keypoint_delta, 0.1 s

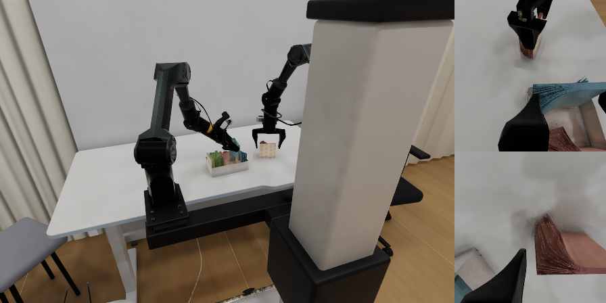R 181 573 1103, 0 100 0, 100 0 -6, 98. L 19 530 1030, 74 64 21, 27 0 -96, 68. Camera 638, -1 48 88, 100 2 0

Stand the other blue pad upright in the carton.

R500500500496500500505500500 L497520501488502536509503460
